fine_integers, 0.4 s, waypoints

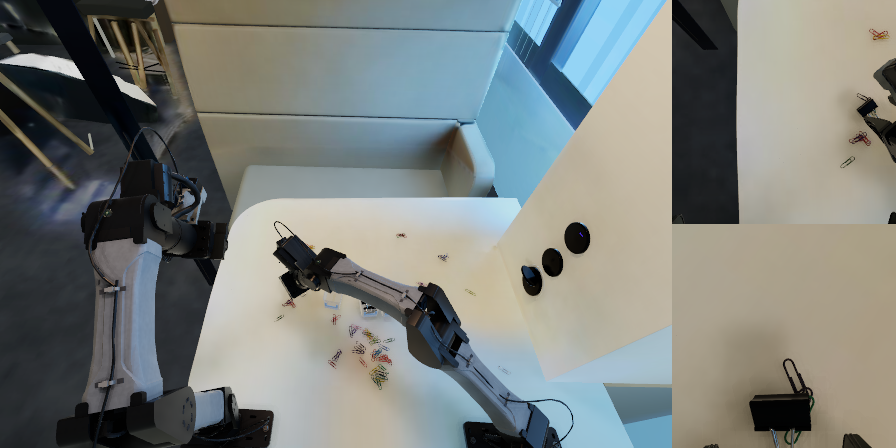R 351 197 53, 39 33 -86, 65 -76 -1, 53. L 276 357 316, 47 0 -88, 2 -100 1, 92. Camera -87 72 846, 63 2 -78, 5 -100 1
35068,19710,5345,-26872,-9808,-7326,5321,27586,35664,31567,30415,409,7646,9207

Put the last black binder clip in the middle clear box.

35431,20392,2122,-26877,-10052,-7157,5372,27586,35665,31568,30410,410,7671,9220
